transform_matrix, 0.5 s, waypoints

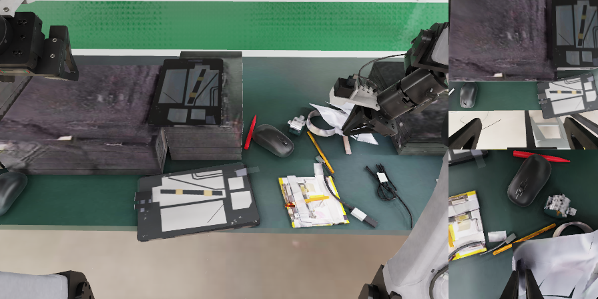R 385 -270 103, 15 49 -86, 98 -16 8, 9. L 272 272 325, 50 -2 -87, 0 -100 2, 92. Camera -76 -1 567, 65 1 -76, 2 -100 0
right matrix: 0.102 0.984 0.148 0.385 0.854 -0.162 0.494 -0.270 0.510 0.076 -0.857 0.103; gripper: 0.009
left matrix: 0.868 -0.001 0.496 0.272 0.008 -1.000 -0.017 0.272 0.496 0.019 -0.868 0.325; gripper: 0.092

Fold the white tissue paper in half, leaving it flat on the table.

right matrix: 0.195 0.936 0.293 0.399 0.802 -0.324 0.501 -0.282 0.564 0.138 -0.814 0.122; gripper: 0.000
